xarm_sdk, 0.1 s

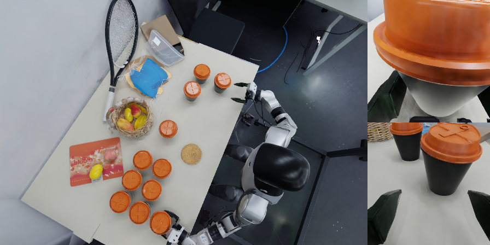R 195 -372 52, 97 13 -20, 13 -99 -2, 81. L 284 357 42, 97 -14 -17, -14 -99 3, 69. Camera 277 126 955, 11 -24 -96, -91 -41 0
right.set_servo_cartesian([194.8, -372.4, 51.9, -174.6, -78.2, 2.1])
right.set_gripper_position(844)
left.set_servo_cartesian([283.9, 356.7, 41.7, 171.2, -79.8, 0.5])
left.set_gripper_position(721)

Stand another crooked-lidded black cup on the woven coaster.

right.set_servo_cartesian([191.6, -378.4, 49.0, -177.3, -78.0, 3.8])
right.set_gripper_position(850)
left.set_servo_cartesian([283.2, 365.0, 39.9, 176.9, -80.1, -4.4])
left.set_gripper_position(607)
